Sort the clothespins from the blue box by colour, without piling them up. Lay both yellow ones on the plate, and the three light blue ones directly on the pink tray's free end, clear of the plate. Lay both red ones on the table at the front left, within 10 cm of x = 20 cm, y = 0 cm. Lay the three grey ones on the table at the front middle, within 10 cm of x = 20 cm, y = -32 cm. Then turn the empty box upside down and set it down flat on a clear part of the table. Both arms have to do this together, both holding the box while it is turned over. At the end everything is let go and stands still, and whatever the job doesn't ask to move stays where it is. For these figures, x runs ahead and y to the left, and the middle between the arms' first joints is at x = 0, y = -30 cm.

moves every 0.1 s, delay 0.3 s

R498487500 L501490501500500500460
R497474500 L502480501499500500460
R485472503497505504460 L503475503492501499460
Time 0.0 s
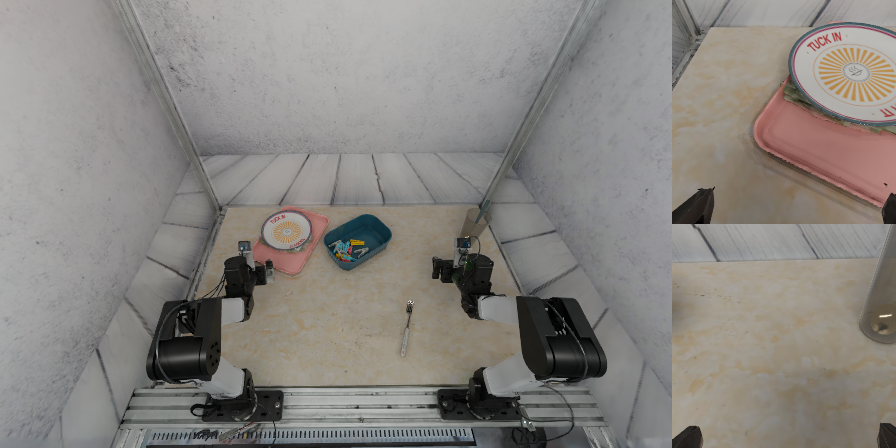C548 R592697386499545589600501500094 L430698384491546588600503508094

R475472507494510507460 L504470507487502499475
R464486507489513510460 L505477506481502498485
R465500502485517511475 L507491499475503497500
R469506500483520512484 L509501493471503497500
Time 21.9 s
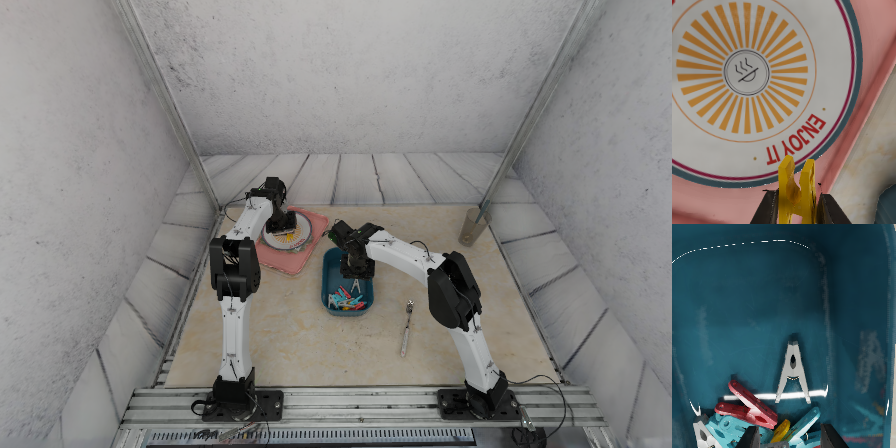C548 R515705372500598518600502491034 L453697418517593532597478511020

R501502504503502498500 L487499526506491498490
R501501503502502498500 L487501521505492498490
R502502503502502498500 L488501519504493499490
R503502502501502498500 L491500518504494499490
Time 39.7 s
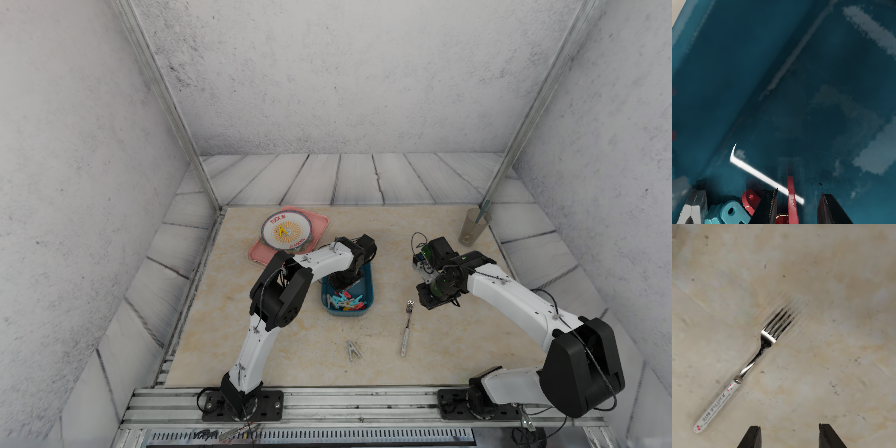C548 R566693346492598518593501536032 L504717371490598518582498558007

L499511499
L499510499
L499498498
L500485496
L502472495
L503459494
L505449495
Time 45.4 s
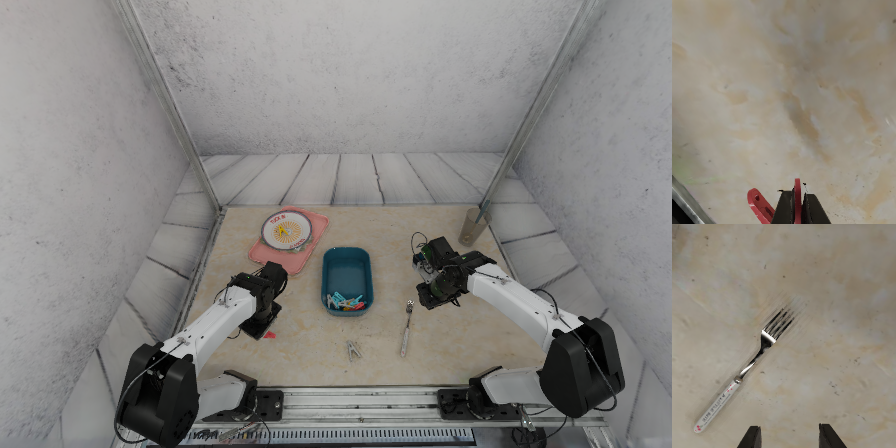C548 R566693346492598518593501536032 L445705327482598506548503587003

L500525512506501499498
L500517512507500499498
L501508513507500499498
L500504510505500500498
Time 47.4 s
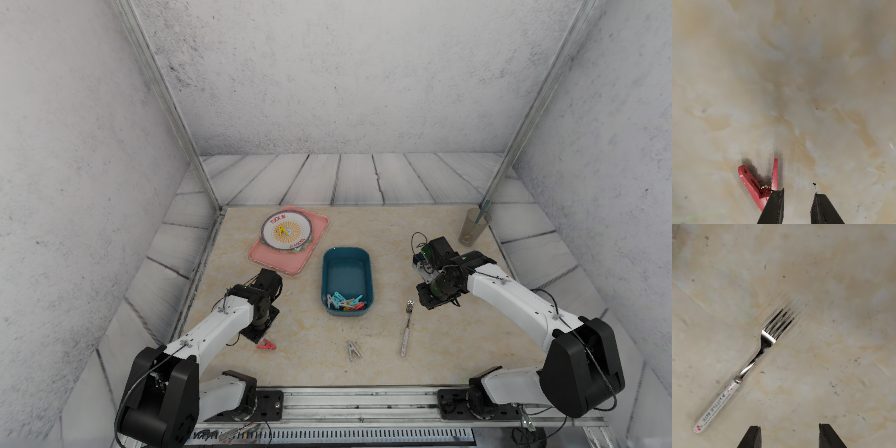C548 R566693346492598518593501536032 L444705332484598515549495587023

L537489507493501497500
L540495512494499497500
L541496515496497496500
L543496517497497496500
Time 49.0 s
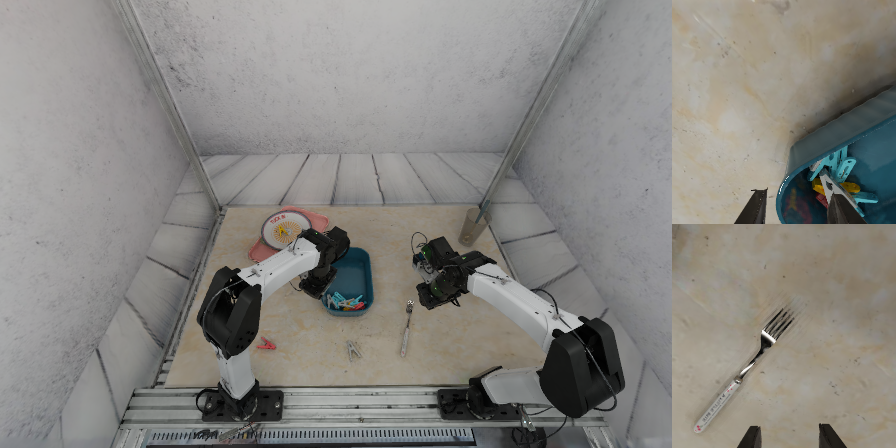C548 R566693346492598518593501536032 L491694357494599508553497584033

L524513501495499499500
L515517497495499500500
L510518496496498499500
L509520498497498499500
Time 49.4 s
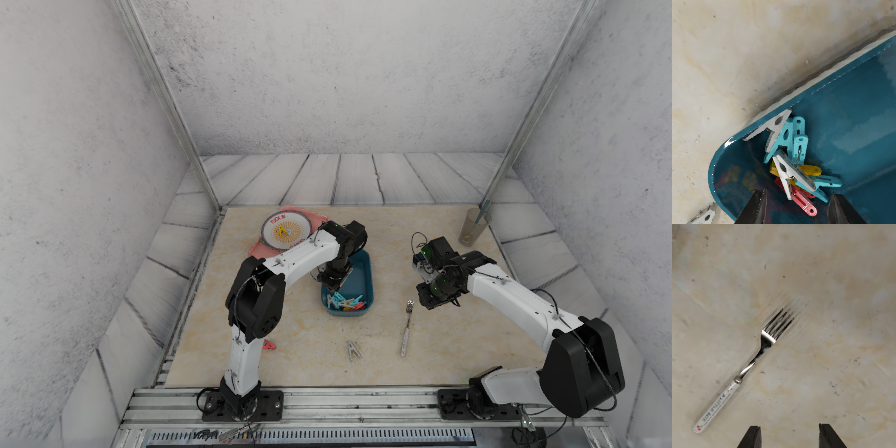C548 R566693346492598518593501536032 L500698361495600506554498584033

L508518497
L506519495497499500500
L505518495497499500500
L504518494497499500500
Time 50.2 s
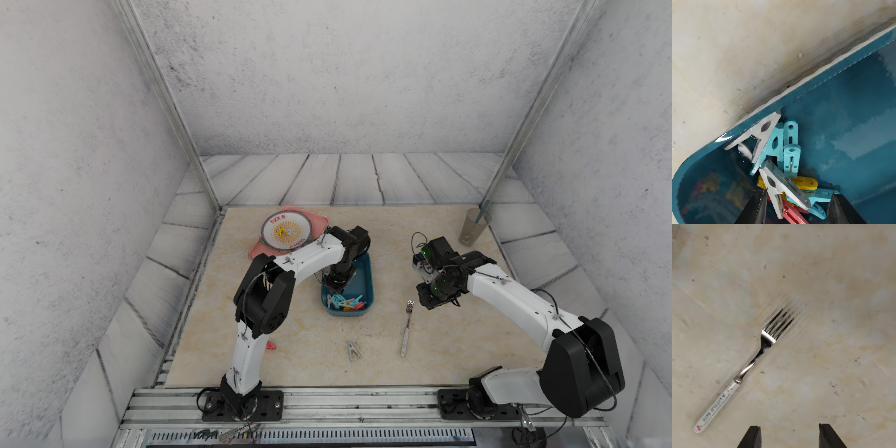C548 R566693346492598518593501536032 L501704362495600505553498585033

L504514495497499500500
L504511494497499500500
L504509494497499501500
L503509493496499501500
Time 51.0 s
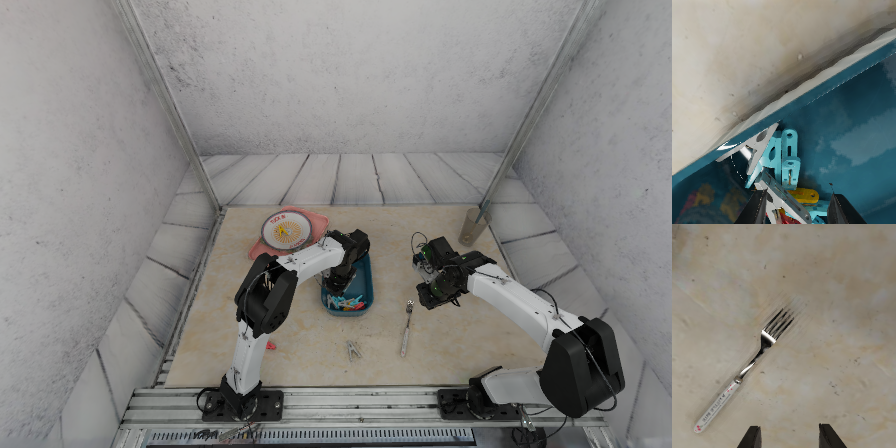C548 R566693346492598518593501536032 L501708362496600505553498585033

L501500497
L500499499
hold
hold
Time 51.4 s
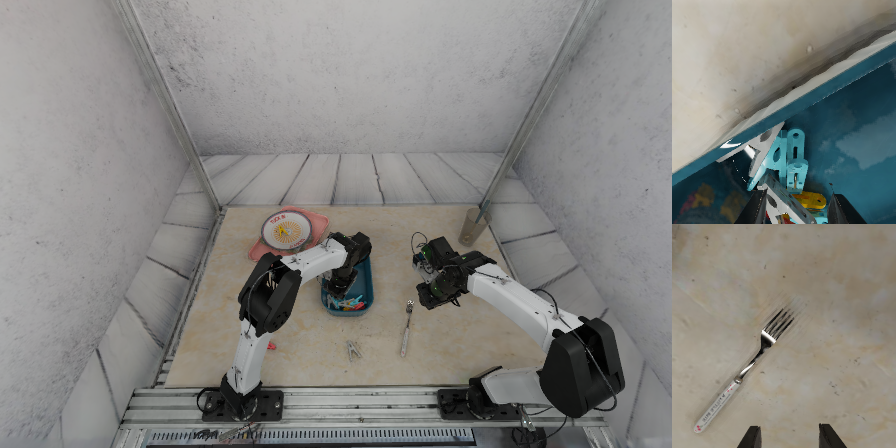C548 R566693346492598518593501536032 L502709361495600503552500585033

hold
hold
L501499501
hold
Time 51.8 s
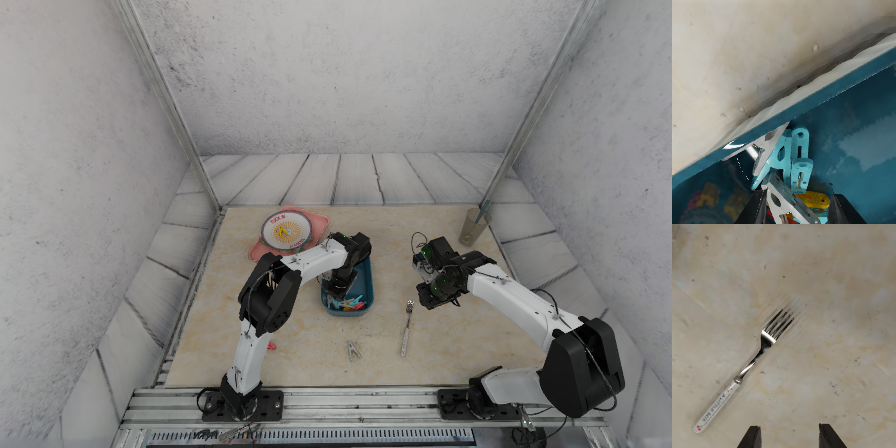C548 R566693346492598518593501536032 L502709360495600502552501585033

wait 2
L500501502500502499500
L499503504500504500500
L499507504500504500500
L500510503500504500500
L500511503
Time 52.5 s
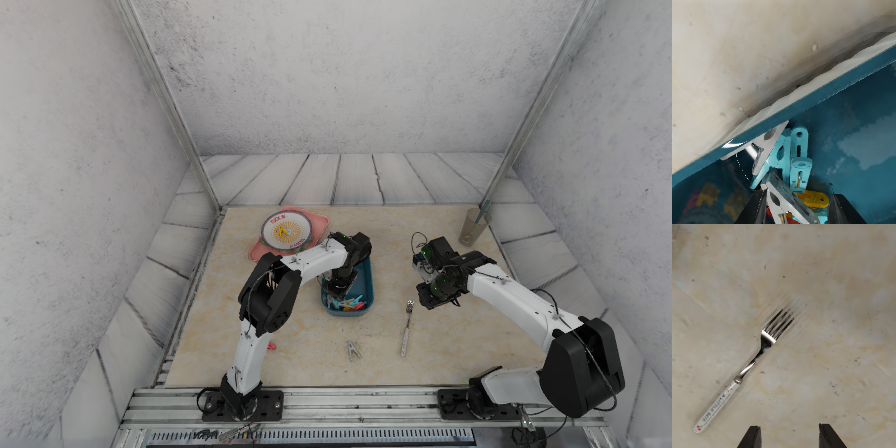C548 R566693346492598518593501536032 L502709360495600502553501585033

L500512503
L498514501
L497517500
L496516499
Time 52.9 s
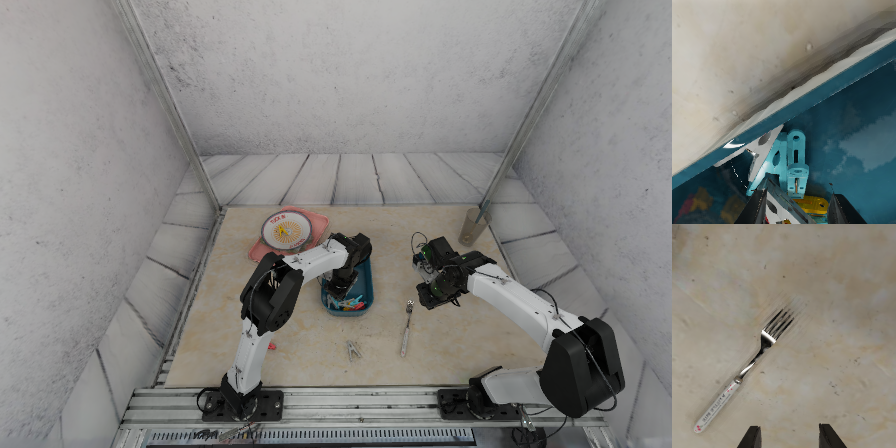C548 R566693346492598518593501536032 L503711361495600503554500584033

L497514500
L497509500
L497506500
L497506500
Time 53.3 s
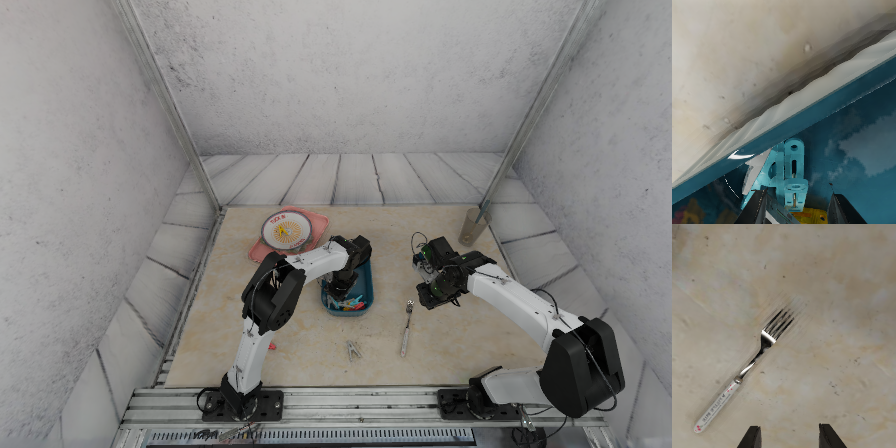C548 R566693346492598518593501536032 L502714361495600503555500584033

L496506499
L496506499500501500476
L496505499500501500476
L497504499500501500488
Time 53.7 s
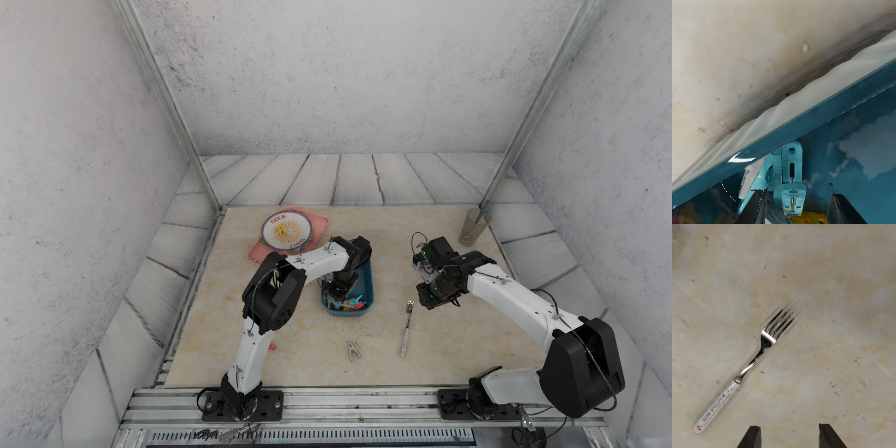C548 R566693346492598518593501536032 L503714361495600503555500584027

L497502500
L498502500
L498502500
L498491500
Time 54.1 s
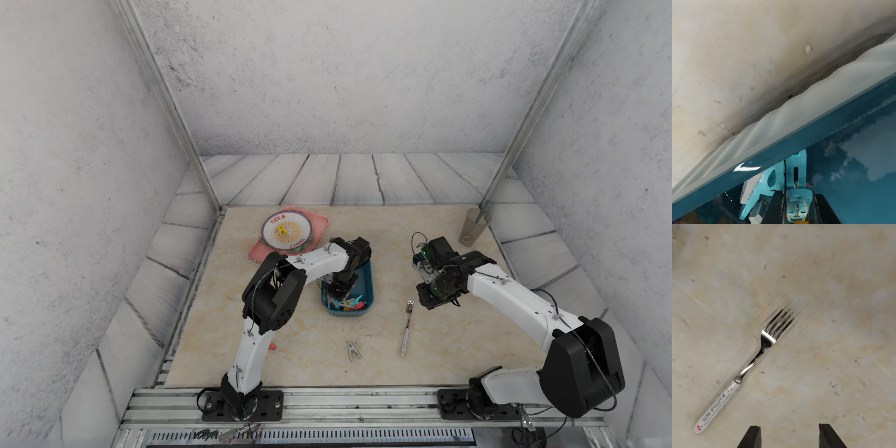C548 R566693346492598518593501536032 L502715361495600503556500583011

L499480500
L499469499
L500458499
L502450500
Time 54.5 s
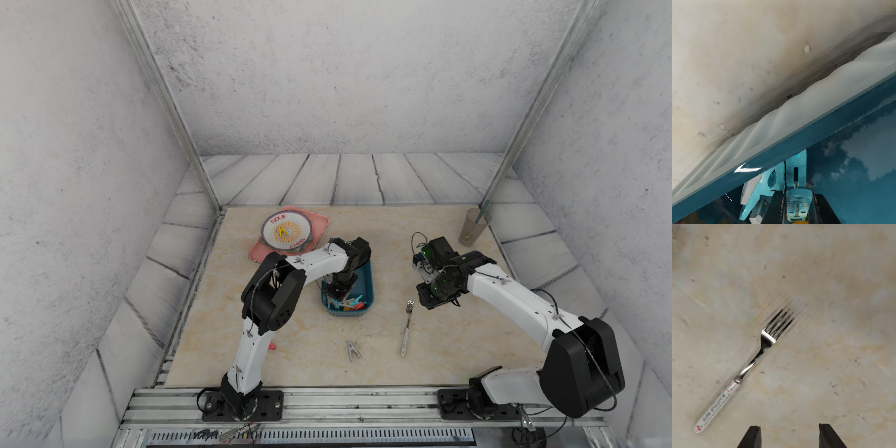C548 R566693346492598518593501536032 L502715361495600503556500583011

L502446498
L502445497
L501446495
L500457494
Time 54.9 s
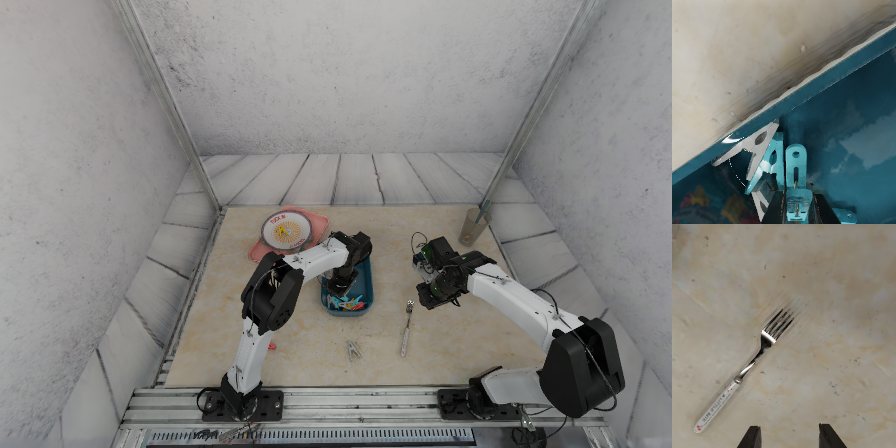C548 R566693346492598518593501536032 L503706362494600502556501583011

L499468493
L499477493
L500479495
L502479497502499498500
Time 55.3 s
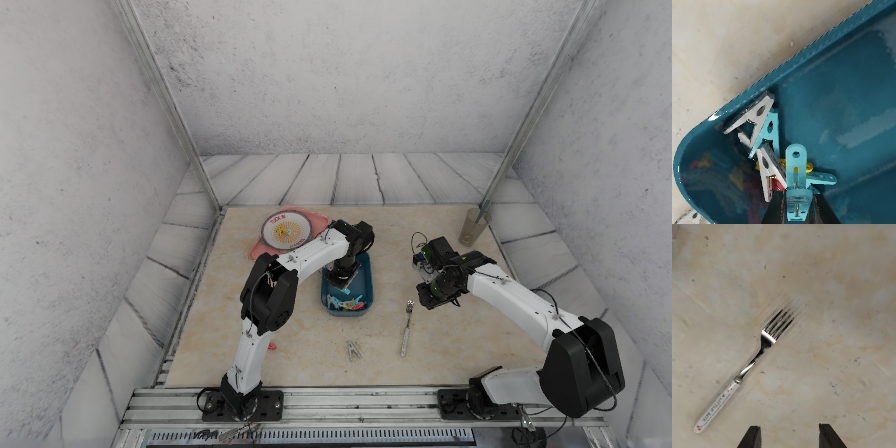C548 R566693346492598518593501536032 L503699362494600502556502583011

L503481499503499498500
L502486500502499498500
L501495499
hold
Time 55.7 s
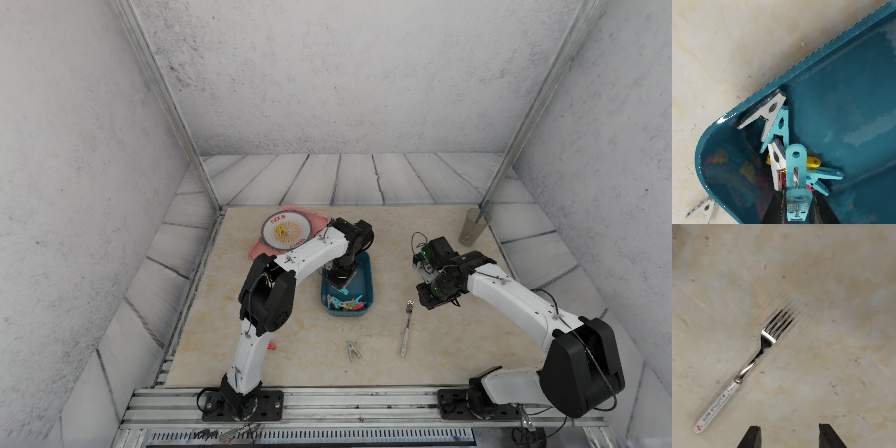C548 R566693346492598518593501536032 L502695361494600502556501583011

L501503500
L501503500
L501503500
L501503501
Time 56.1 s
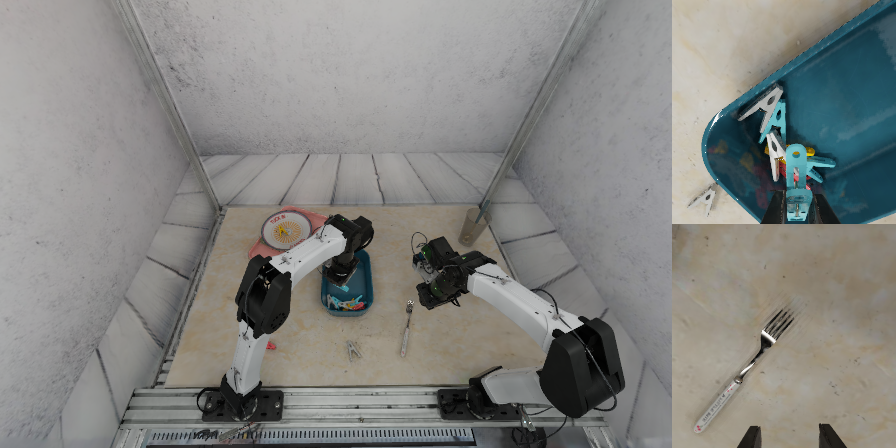C548 R566693346492598518593501536032 L502693361495600503555500583011

L501503501
L501503501
L501503501
L501503501
L501503501
R487500502499492499487 L490503508501501500500
R475501504499485498487 L480503515501502501500
R463501507498478497492 L470504521502503501500
R458503506498474496500 L460504524502503501500
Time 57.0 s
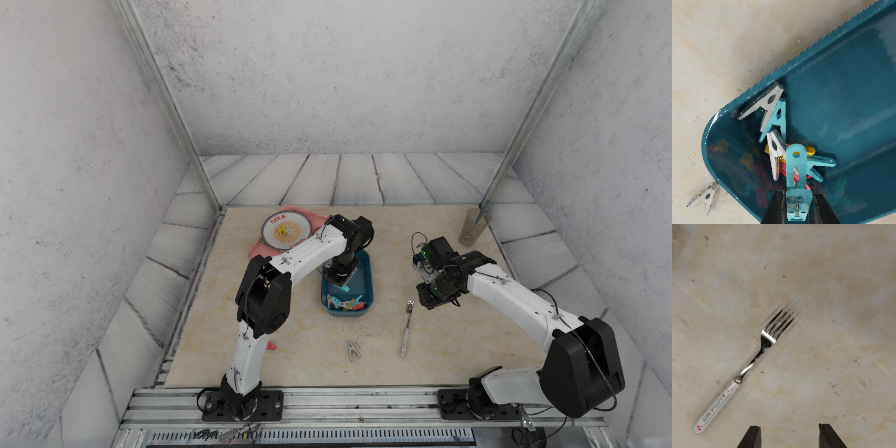C548 R566693346492598518593501536027 L503693361495600503555500584011

R459503505498473496500 L458503525503504502500
R460503504498473496500 L460498525505506501500
R460503503497472496500 L462494526506507501500
R459504502496472495500 L460494525507507501500
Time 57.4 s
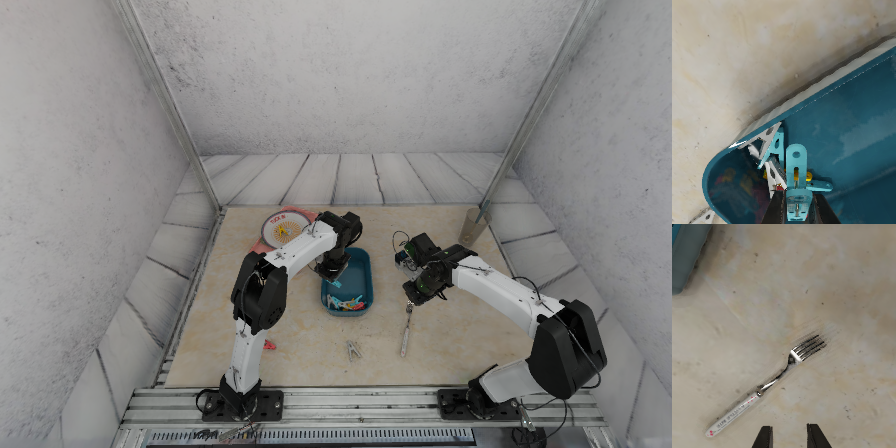C548 R552693350490598516581499559020 L492696368495600502555501584011

R460506500496472495500 L459494526507507501500
R460506499495472495500 L459494525506507502500
R461506498495471495500 L460494526506507502500
R461506499495471495500 L460494526507507502500
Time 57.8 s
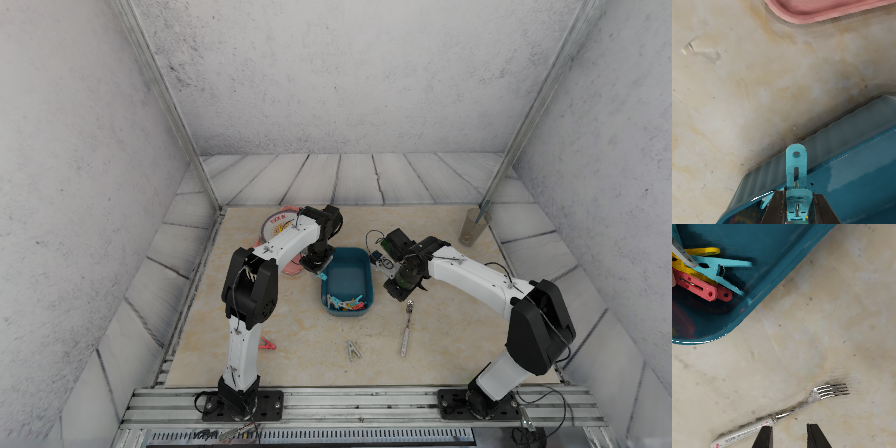C548 R540693353489599513565497576020 L482696375496600505557499582011

R461508497495471494500 L460494527507507502500
R462509496494471494500 L460495528507507502500
R466513495494471493500 L460495529506507503500
R470516495494471493500 L461496530506507503500
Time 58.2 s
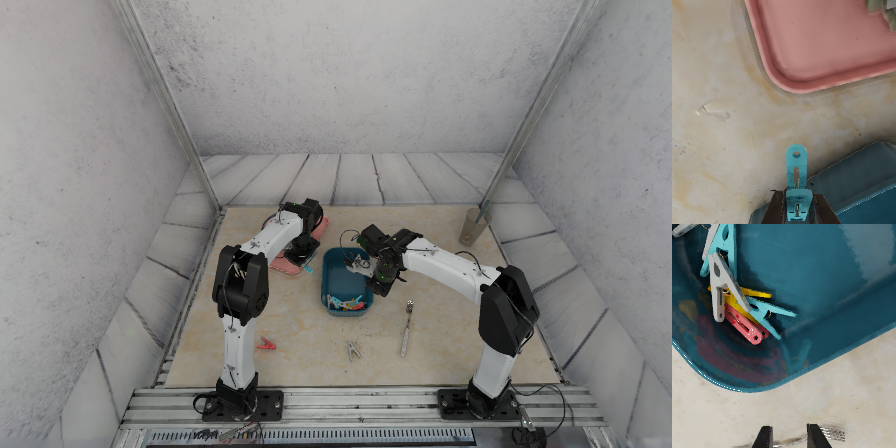C548 R526693356489599510543495590020 L470696382496600508560496580011

R480525493494479494500 L461498531506507503500
R488532491494486495500 L461504529504506503500
R496538490494492496500 L460505529504506503500
R498541491495495497500 L461504530504506503500
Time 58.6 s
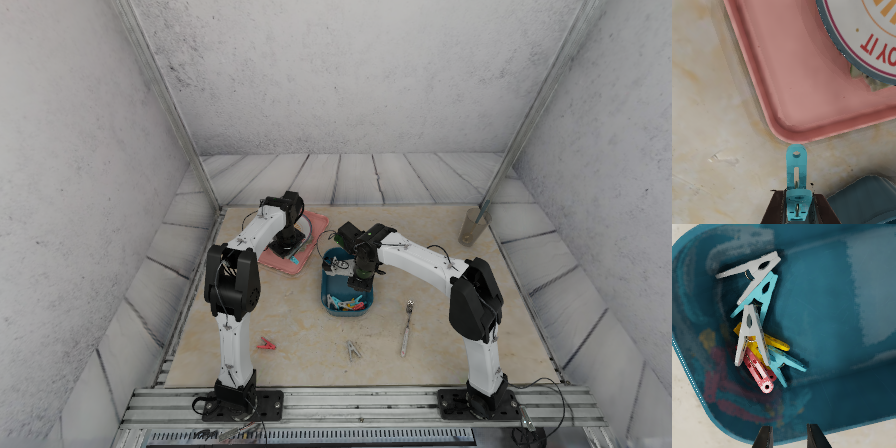C548 R514695359490599507518494598020 L458694389497599512562492578011

R498534491495497498500 L462503529504507503500
R497525493496497498500 L463502528504507502500
R497516493497497499500 L473502520503506502500
R498513492497497499500 L476503517503505501500
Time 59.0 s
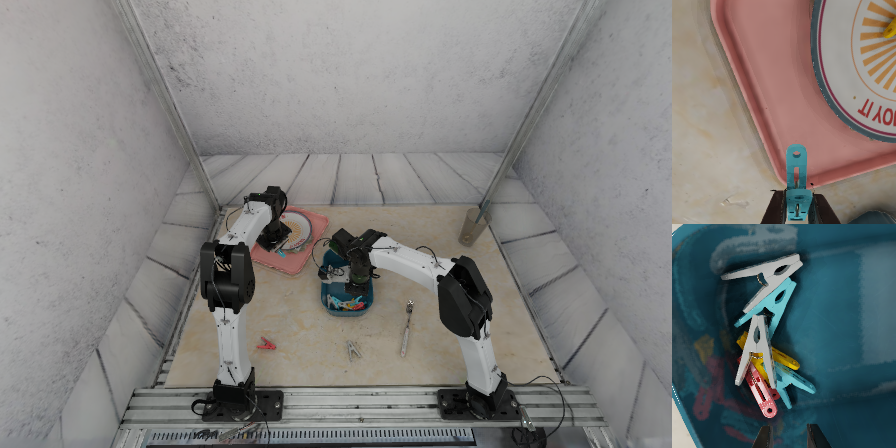C548 R514703358493600504514497599020 L445695398495599516565491576011

R499513491496497498500 L480503516502505501500
R500512491496497498500 L480503517503505501500
R500511491496498498500 L481503514502504501500
R502509493496499498500 L483504510501503501500
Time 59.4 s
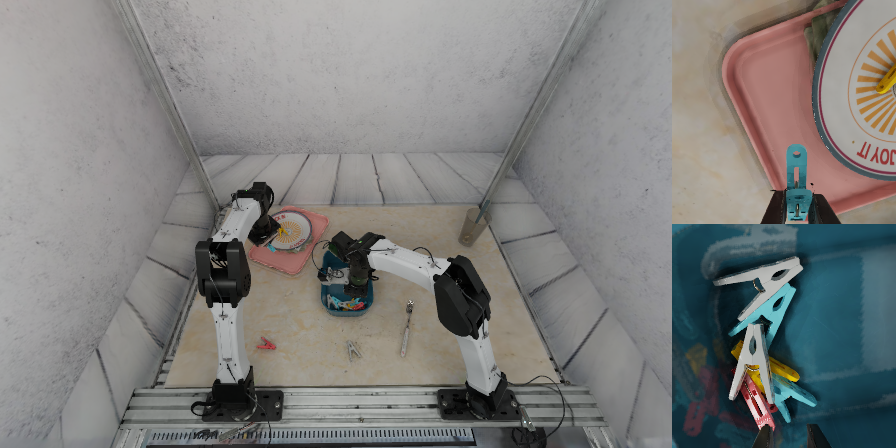C548 R513704358492600505513496599020 L438695403495598518567490573011

R502506496 L486503511501503501500
R501502498 L488503510501503501500
L488504508
L488504507
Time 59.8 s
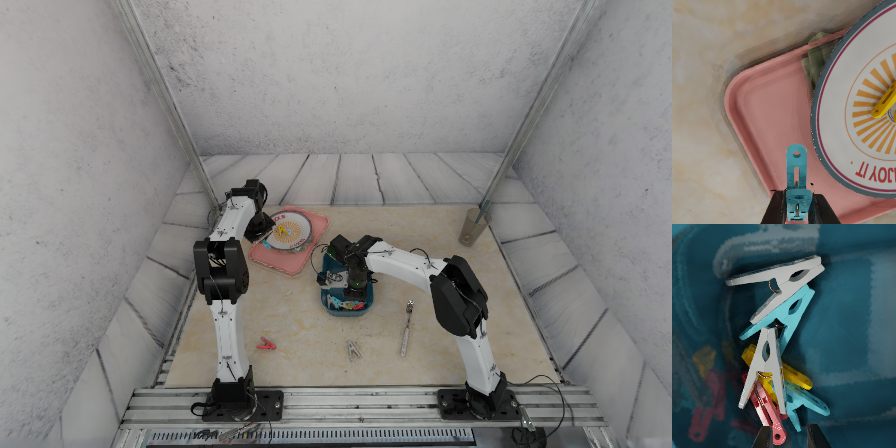C548 R513707356493600502512499599020 L433696406495598520569489572011

L487503507
L488504507501502500500
L490504504
L493504503
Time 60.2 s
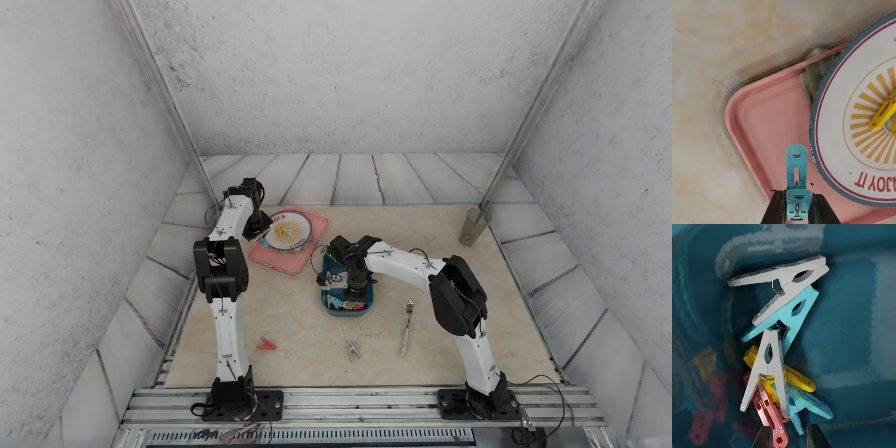C548 R513707356493600502512499599020 L431696408495598520569489571011

L495504503
L496504503
L496504503
L496504503
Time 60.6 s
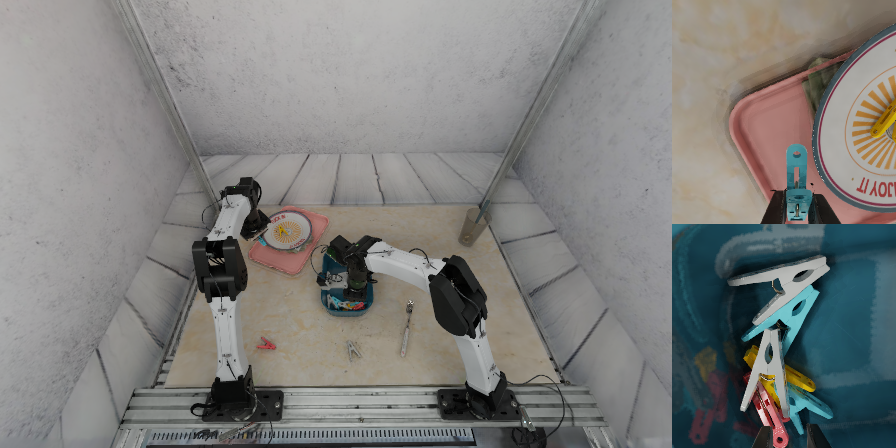C548 R513707356493600501512499599020 L430696408495598520570489571011

L496504503
L496503503
L498503502
L499502501
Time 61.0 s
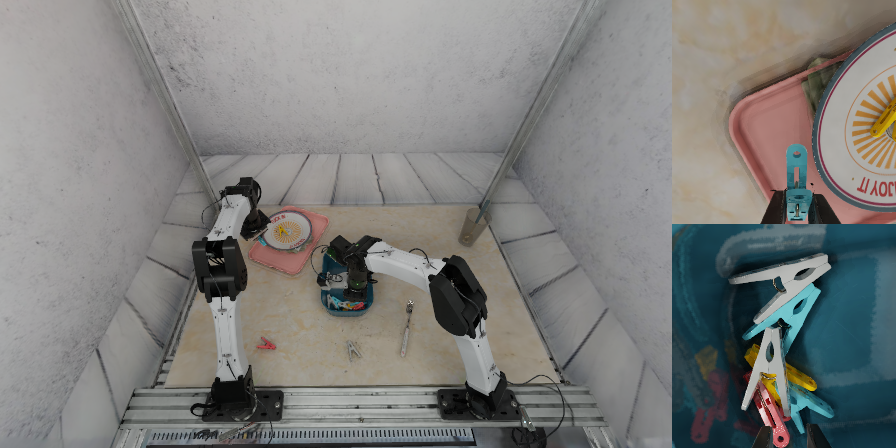C548 R513707356493600501512500599020 L430696408496598520570489570011

hold
hold
hold
hold
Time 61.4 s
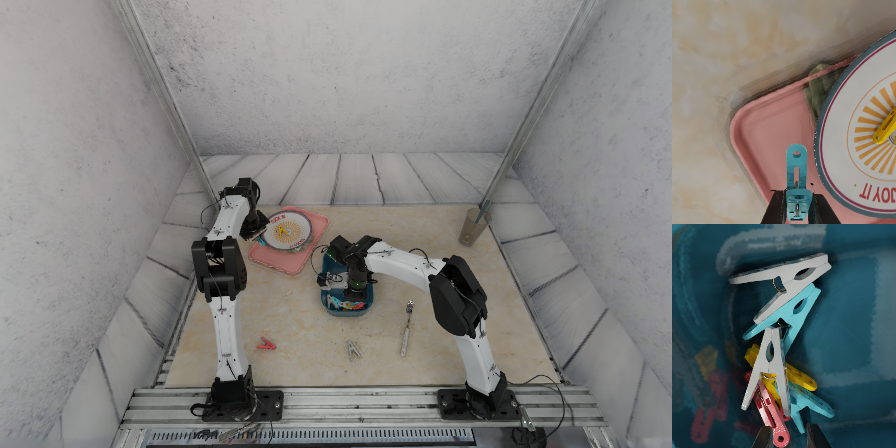C548 R513707356493600501512500599020 L429697409495598521570488570011

R498502502501493500500 L499510499
R497504502501486500500 L498520499
R497508502501487500500 L497528498
R498510501501491500500 L495529500
R497510501501495501500 L494525503
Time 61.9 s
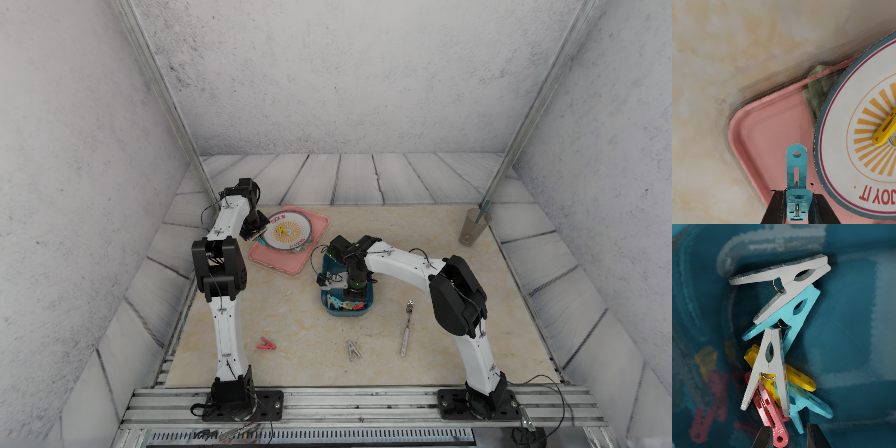C548 R513707356493600501508499600020 L429700409496598520570489570011

R498512500501497501500 L494523505504500501500
R499515499 L497517506504500501500
R500518498 L498513506503500501500
R499516498 L499507506
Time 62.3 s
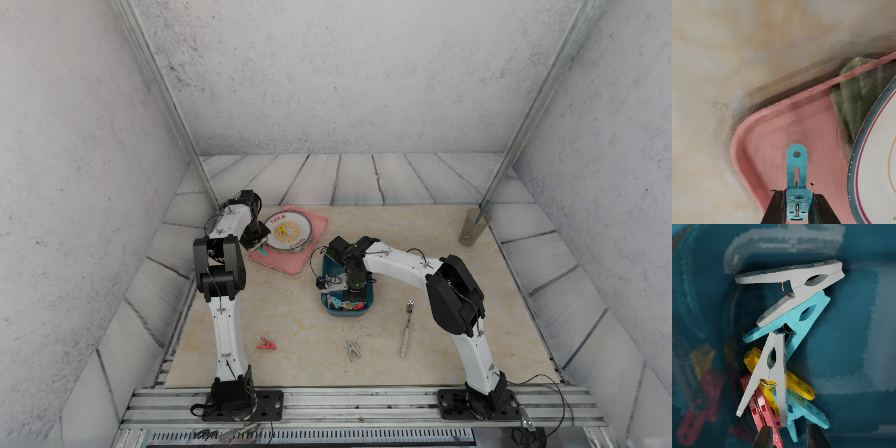C548 R512709357493600502502499600020 L427711407496598518570490571011

R499514499 L499507504
R499509498 L499506501
R500506498 L499506499
R501506497 L499504498
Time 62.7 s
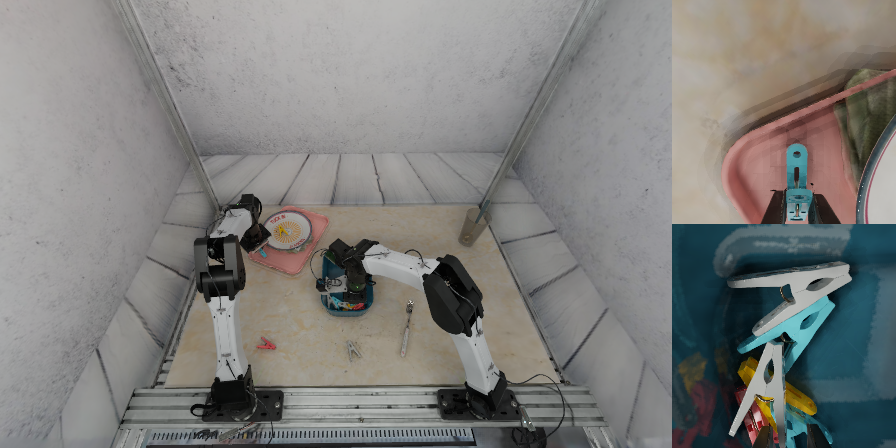C548 R512712357494600501502499600020 L427713408495598521570488570011

R501506497 L500503498
R501506497499498499481 L499503498499500500512
R501506497499498499481 L499503498499500500512
R501505497499498499494 L500503498499500500508
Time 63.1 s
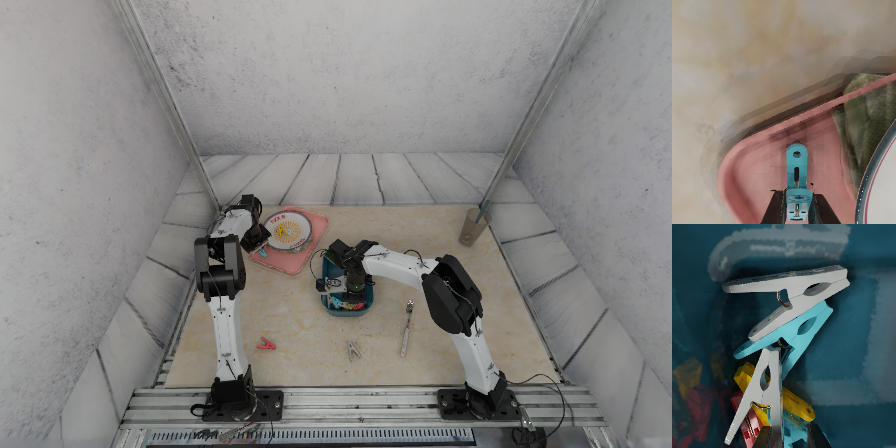C548 R512712357493600502502499600020 L427714409495598521570488570011

R501504497 L500503498
R501504497 L499502499
R501504497
R502493497 L499488500
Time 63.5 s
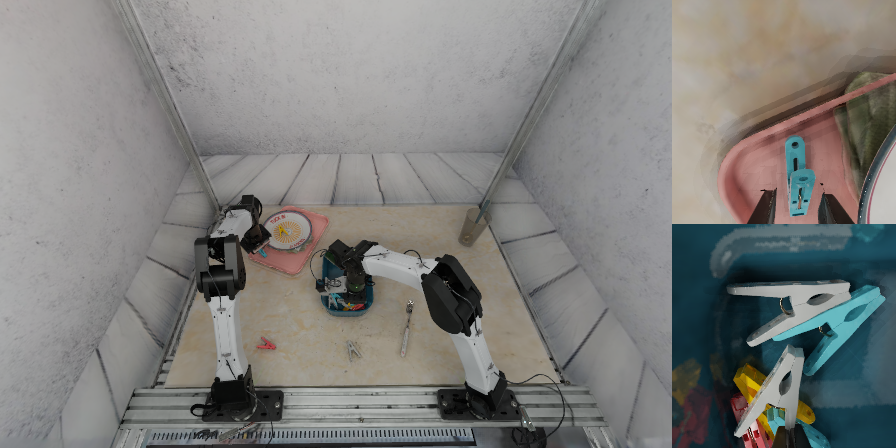C548 R512713357493600502501498600003 L427714408495598520570489570023

R503482497 L500476500
R503471498 L500464500
R503460498 L500454502
R501452501 L500451500
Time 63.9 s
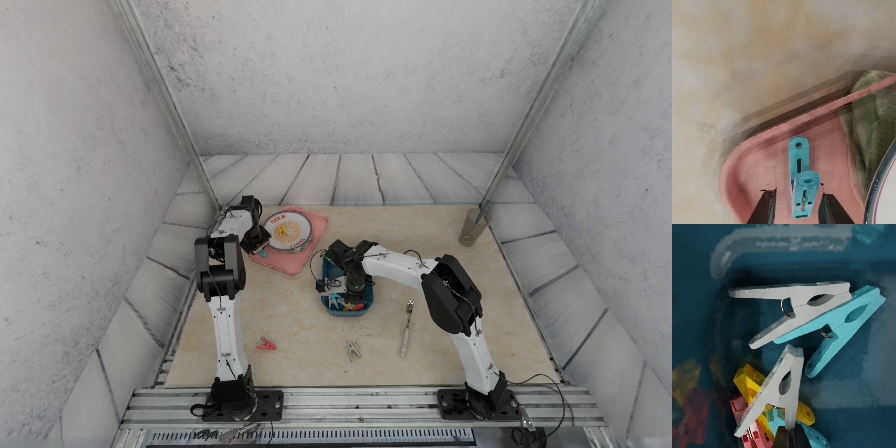C548 R512712356494600501500499600003 L427713408495598519570490570023

R501447502502501502498 L501452497
R503452501502501502498 L501465495
R504459500502501502498 L501478494
R504463500502501503498 L501488493
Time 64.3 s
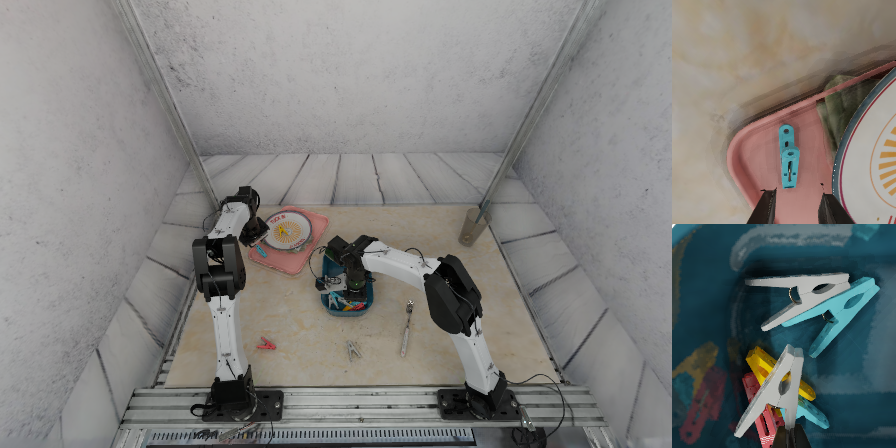C548 R512705356495600499499501600003 L427701410495598521570488570023

R503464501503501503498 L501489495
R501462503504501504498 L501489498
R500461504504501505498 L501488500
R500464504504501505498 L500488501
